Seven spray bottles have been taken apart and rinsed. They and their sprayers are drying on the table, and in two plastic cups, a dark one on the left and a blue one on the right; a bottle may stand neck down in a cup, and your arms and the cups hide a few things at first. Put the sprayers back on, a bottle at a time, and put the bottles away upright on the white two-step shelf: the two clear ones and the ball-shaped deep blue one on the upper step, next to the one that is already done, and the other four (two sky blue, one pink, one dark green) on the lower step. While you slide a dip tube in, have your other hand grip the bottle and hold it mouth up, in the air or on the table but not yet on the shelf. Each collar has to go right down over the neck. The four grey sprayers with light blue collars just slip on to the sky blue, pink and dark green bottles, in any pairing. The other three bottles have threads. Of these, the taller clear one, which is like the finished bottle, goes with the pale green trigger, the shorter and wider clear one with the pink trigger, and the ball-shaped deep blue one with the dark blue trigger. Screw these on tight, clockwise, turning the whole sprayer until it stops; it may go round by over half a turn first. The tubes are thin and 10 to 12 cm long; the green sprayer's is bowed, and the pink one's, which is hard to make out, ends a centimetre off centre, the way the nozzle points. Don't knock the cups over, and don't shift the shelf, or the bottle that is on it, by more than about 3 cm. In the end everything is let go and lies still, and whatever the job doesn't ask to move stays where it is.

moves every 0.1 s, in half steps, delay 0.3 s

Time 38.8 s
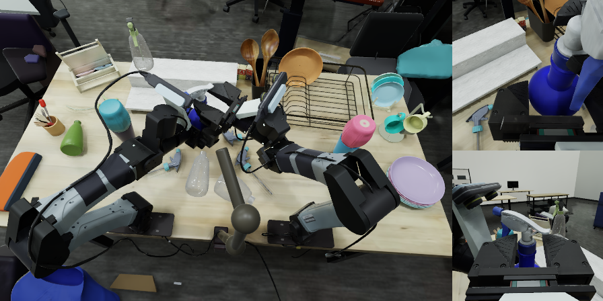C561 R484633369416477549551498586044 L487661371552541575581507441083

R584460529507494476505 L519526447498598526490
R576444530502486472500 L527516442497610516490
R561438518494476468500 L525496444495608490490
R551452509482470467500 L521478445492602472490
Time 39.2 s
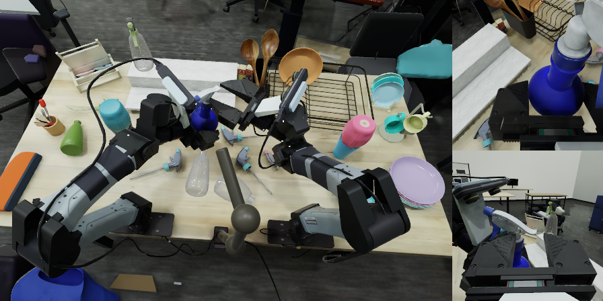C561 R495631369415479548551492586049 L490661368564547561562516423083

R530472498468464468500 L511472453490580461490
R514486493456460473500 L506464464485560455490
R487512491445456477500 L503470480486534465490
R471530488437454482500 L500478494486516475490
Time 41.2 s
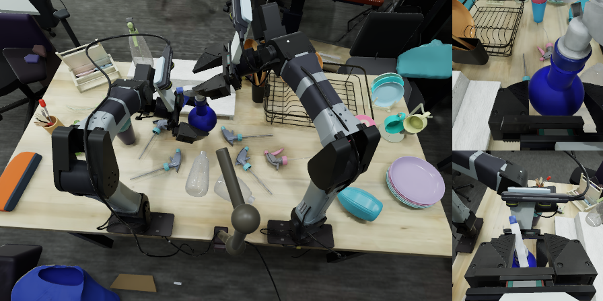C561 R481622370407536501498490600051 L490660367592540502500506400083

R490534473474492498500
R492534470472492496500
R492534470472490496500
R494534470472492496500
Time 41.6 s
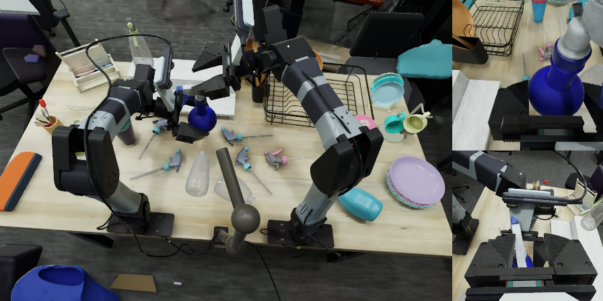C561 R480622371406534503498486599051 L490660367592540502500505400083

R494534472472492496500
R495534476474492496500
R499518486482494499500
R502496492492498502500
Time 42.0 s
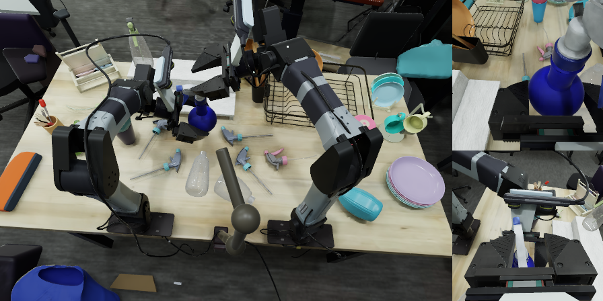C561 R480623369406535501497489599051 L490660367592540502500505400083

R504482494500498506500
R502480498504498506500
R502482500506500506500
R502484500506500504500
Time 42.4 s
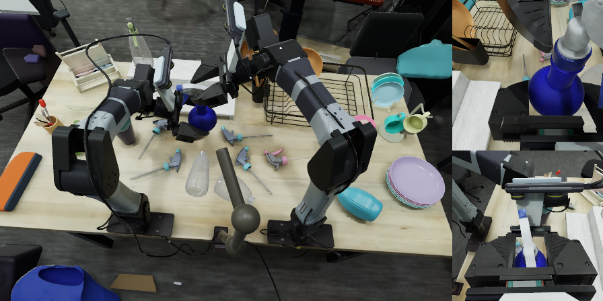C561 R479629367408538495495501600051 L490660367592539502500505400083

R502486502506500504500
R502488502506500502500
R502488502506500502500
R502490502506502502500
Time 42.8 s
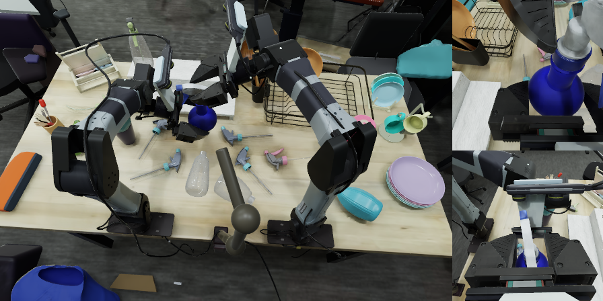C561 R478628366407536493493501600051 L490660367592539503500506400083

R502490502
R502492502
hold
R500508504
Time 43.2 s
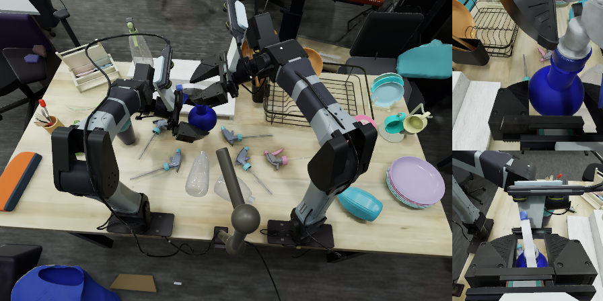C561 R478627366407535494493500600051 L490660367592539503500506400083

R500510504
R498510504
R498510504
R500510504498500498460
R500510502498500498460
R500510502498500498468
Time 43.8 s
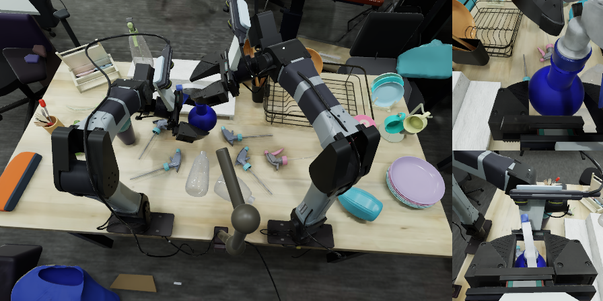C561 R479625366406535495494497600051 L490660367592539503500506400083

R498508504498500498485
R498508504498500498486
R498508504498500498486
R498508504
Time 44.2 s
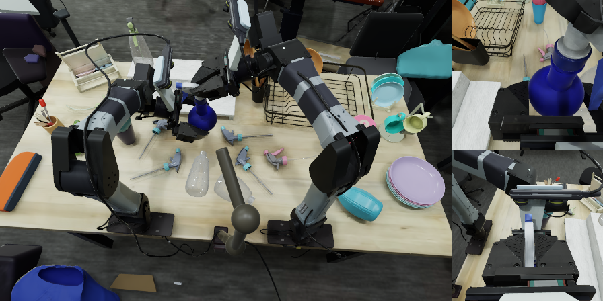C561 R479625366406535495494498600015 L490660367592539503500506400083

R498506502
R500506502
R500504502
hold
L502496498
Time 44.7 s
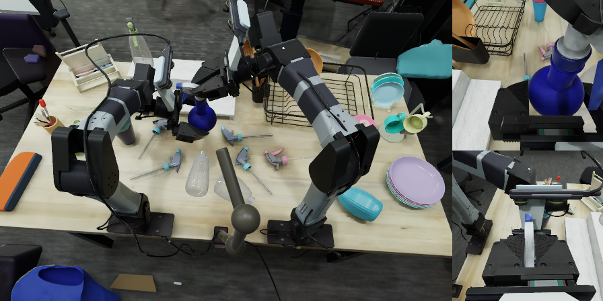C561 R479626366406535495494498600015 L490660367591540503501506400083

L502496498
L502496498
L502496498
L502496498
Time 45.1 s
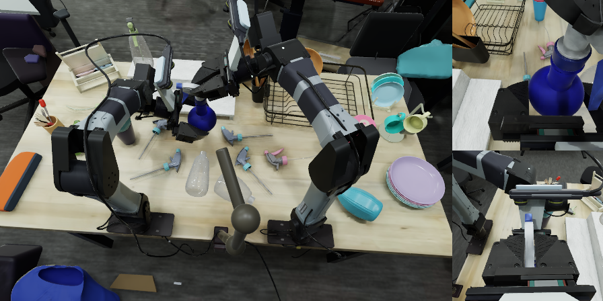C561 R479626366406535494494499600015 L490660367591541503501506400083

L502496498
L502496498
L502496498
L502496498
L502496498
L502496498
L502496498
hold
L502496498
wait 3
R499518512498508492490 L504486508504498494490
R497534524493516484490 L507474516506496492490
R500546532489522481490 L507464524509490489490
R502558538487530479490 L508454528511486489490
R504556536485534481490 L506452530513480489490
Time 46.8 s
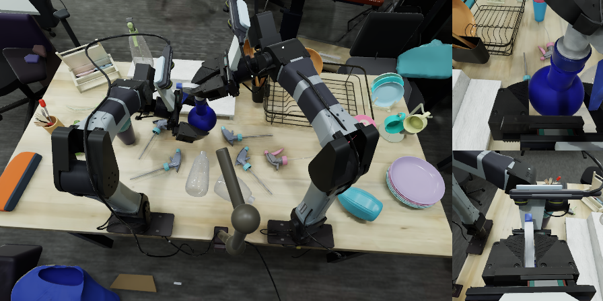C561 R479626366406535494493499600015 L490660367591540503501506400083

R506554534485538483490 L504448532516474491490
R510556531485544483490 L502444536520468493490
R514560531483550483490 L502440540522462495490
R520564531483554483490 L500440542524458495490
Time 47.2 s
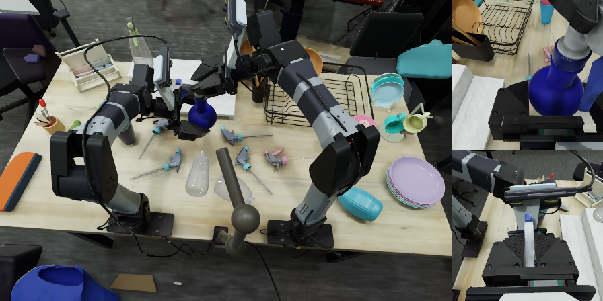C561 R478625369407536502501499600015 L490660369592538509509503400083

R522568531481556481490 L499436546526454492490
R524574531481556481490 L495434550528450492490
R528578532479558479490 L493428556529446490490
R532582530481558479490 L490422561529442490490
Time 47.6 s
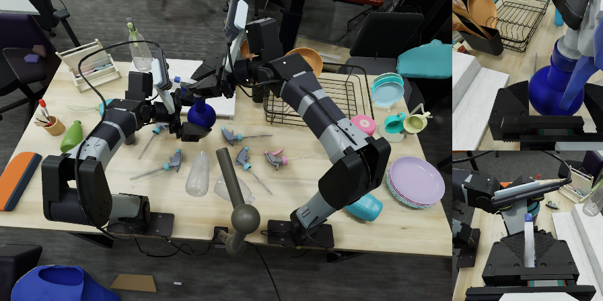C561 R478625369408536515516500599015 L489659369589539523525502403083

R534582530481558479490 L486416565533440488490
R529574522485552481490 L487422559531446490490
R525566517487544483490 L487428553531452490490
R515530509498528492490 L492460535522468499490
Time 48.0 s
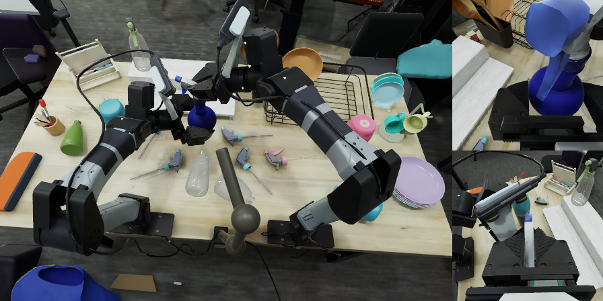C561 R478626370412537531534502594015 L489660369583540539542500409083

R504492508506518502490 L490494527514476507490
R505490518504518504490 L486492537514476507490
R505490524504518504490 L485490543514476507490
R506488526504518506490 L485488545516476507490
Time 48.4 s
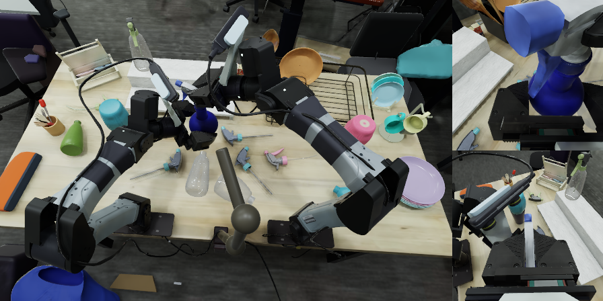C561 R478627367416539538542501591015 L490661366580541544549498413083

R506488526504516506490 L483486545516476507490
R506486526504516506490 L483486547516476507490
R506486526504516506490 L483486547516476507490
R506486526504516506490 L483486547516476507490
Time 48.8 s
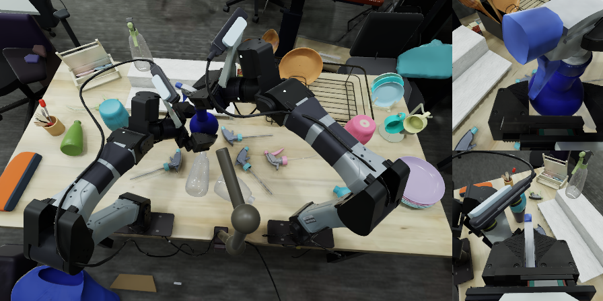C561 R478628366417540538542501591015 L490662365580541544549498413083

R506486526504516506490 L483486547516476507490
R505486524502514506490 L491494523508490504490
R507488520500510504490 L502500498500506500490
R509486514496506502490 L500500498500506500490
R506482506496500502490 L500496506504506500490
R510476503498496502490 L501490514510502501490
R512474499500496504490 L499488520514500503490
R510472501502496504490 L497488524516496505490
R510474503506498504490 L496490526516494505490
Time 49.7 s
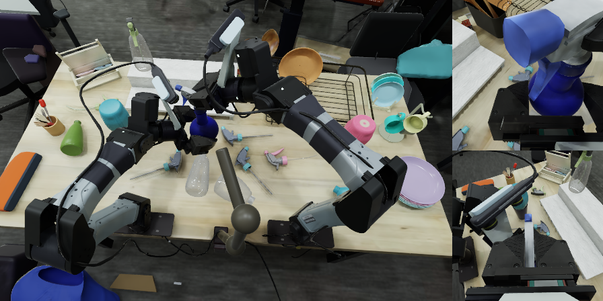C561 R477630366417544536542505591015 L491663362582543538546492411083

R510472503506500506490 L496490528516494505490
R510472503506500506490 L496490526516494505490
R510474503506500506490 L493490524514494505490
R508474502504500506490 L493490522514494505490
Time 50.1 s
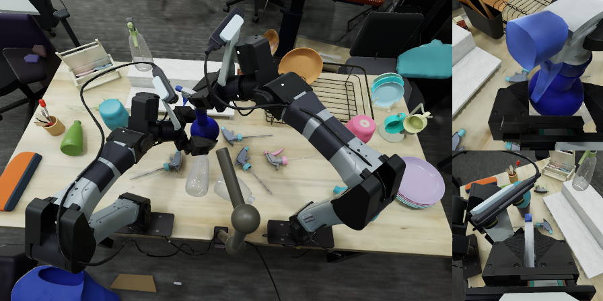C561 R478630365417545533540507591015 L491663361583542536543490410083

R508478502504502506490 L495492516510494503490
R508482502 L497496512506496504490
R508484502 L498498506
R506488502 L498500504
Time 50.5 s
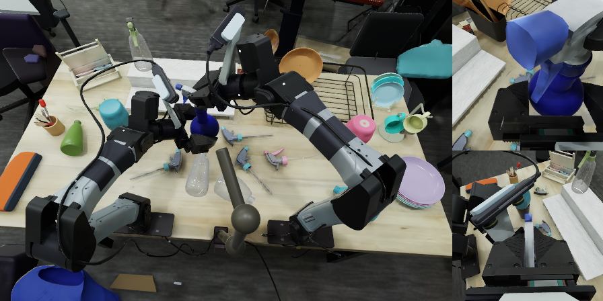C561 R478628366416544533539506592015 L491662363582541539544495411083

R504492502 L498504502
R504494502 L496506502
R502496502 L496508500
R502496502 L496508500
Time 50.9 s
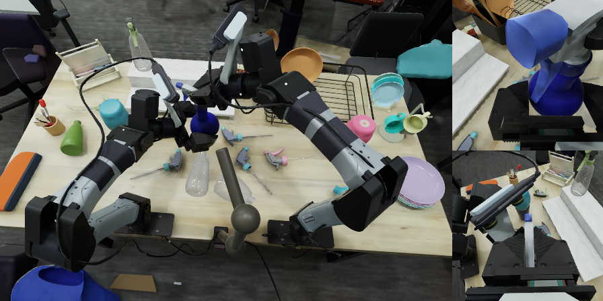C561 R478627365416543533538504592015 L491661364582541540545498411083

R502496502 L496508500
R502498502 L496508498
L498508498
L498508498
L498508498
L496508500
L498508498
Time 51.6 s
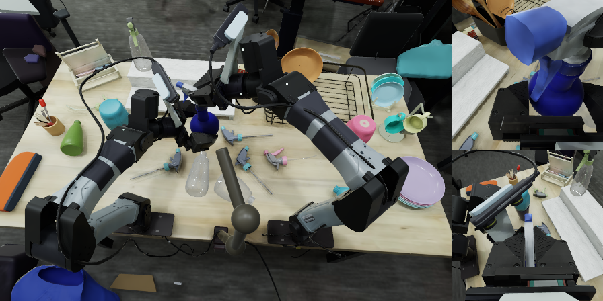C561 R479627365416542534539505592015 L491661364582540540544499410083

L498508498
L498508498
L496508500
L498508498
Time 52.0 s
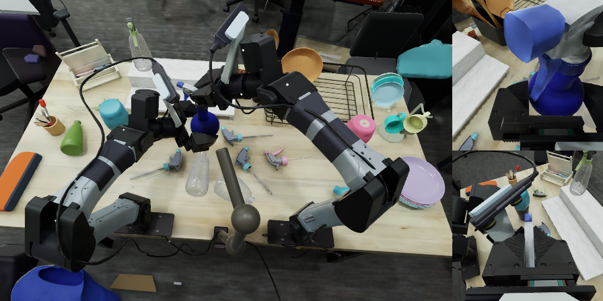C561 R479627366416542534540506592015 L491661364582540540544499410083

L500506498
R500504502500504500490 L498504500498496500490
R500508502500508498490 L498500500500494500490
R502508502500512498490 L498500502500490500490
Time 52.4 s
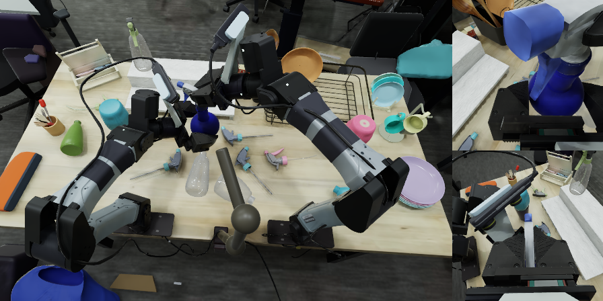C561 R479627366416542534540506591015 L491661364582540540544499410083

R502506502500516498490 L496498502500486500490
R500506504500518498490 L496498504500484500490
R499506510500522496490 L493498510500480500490
R497510518498526496490 L491502517498476500490
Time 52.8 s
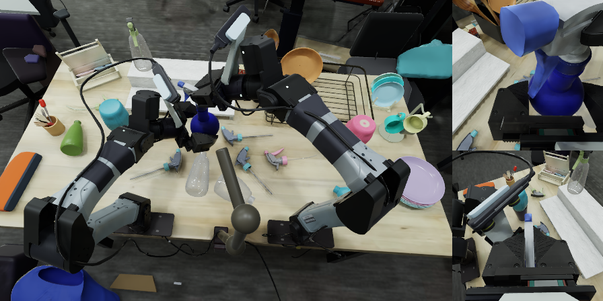C561 R479627366417542536543506590015 L491661364581541541546499411083

R500500500500500500490 L500500500500500500490
R500500500500500500490 L500500500
hold
R496498500
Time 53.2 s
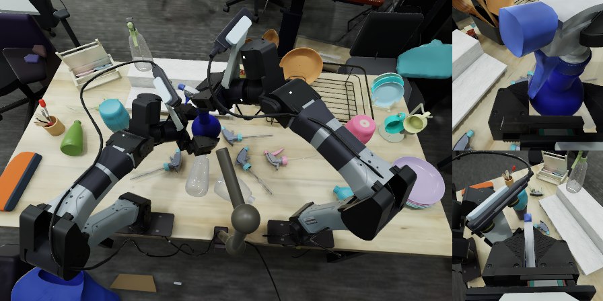C561 R480626363418543539545505589015 L492660361581540542546499411083

R496498500
R496498500
R496498500
R496498500
R496498500
R496498500
R496502500500500500514
R498504498498498498505
R502504492496496496518
R501504476498488492510 L506494494496502494490
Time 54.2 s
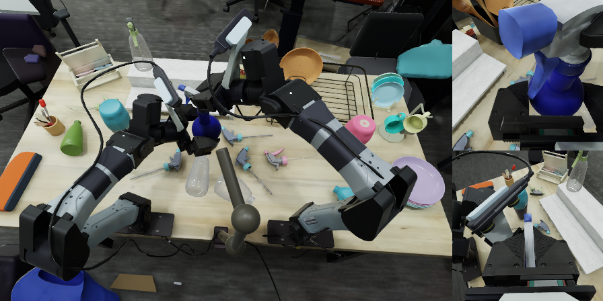C561 R480627363418543539545506589015 L493661361581541542546499411083

R510488469497486490513 L497490514496490494490
R514474461495484490506 L486490537496480494490
R540470470495494488500 L466498576494460496490
R561480476493504484500 L448504607494446500490
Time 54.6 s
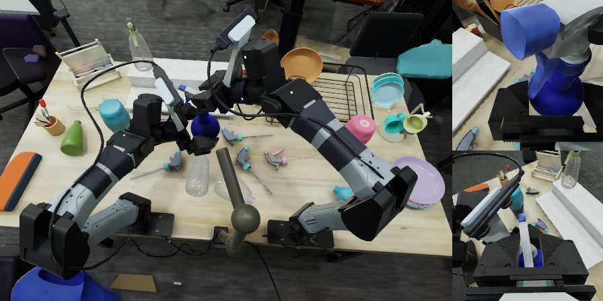C561 R482627364421544542550509586034 L492662362579542544548502412083

R595514478487516481500 L428510636492432502490
R619534475483526479500 L415512653492424502490
R640556466479534477500 L407506662494420502490
R648580459473538476500 L405502664496420502490
